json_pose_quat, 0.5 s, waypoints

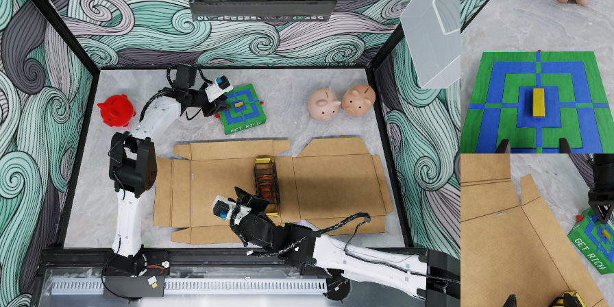R 184 -1 166, 70 49 -52, 71 -48 51, 33. L 534 29 85, 26 -77 -59, -95 -32 1, 34. Camera 39 10 893, 35 0 -94, 0 -100 0
{"right": {"position": [0.184, -0.001, 0.166], "rotation": [0.007, 0.705, 0.512, 0.491], "gripper": 0.033}, "left": {"position": [0.534, 0.029, 0.085], "rotation": [0.266, 0.726, -0.517, 0.367], "gripper": 0.034}}

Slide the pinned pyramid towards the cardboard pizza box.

{"right": {"position": [0.070, -0.021, 0.115], "rotation": [0.154, 0.619, 0.666, 0.388], "gripper": 0.034}, "left": {"position": [0.540, 0.011, 0.090], "rotation": [0.275, 0.722, -0.515, 0.370]}}
